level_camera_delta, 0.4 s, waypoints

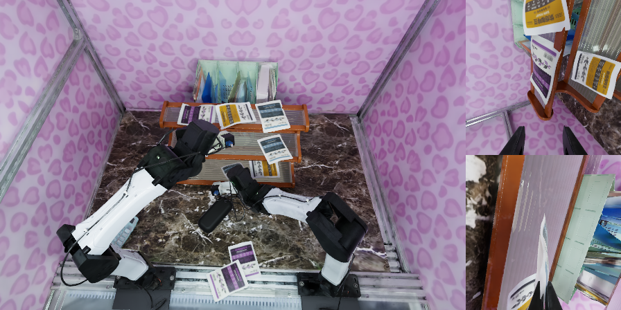R 13 883 458, -21 63 75, -22 -78 59, 3. L -124 610 449, -12 51 85, 7 86 -50, 36. Camera 973, -1 85 53, 100 1 0

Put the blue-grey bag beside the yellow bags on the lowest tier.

R493494514505499504497 L500500500500500500499
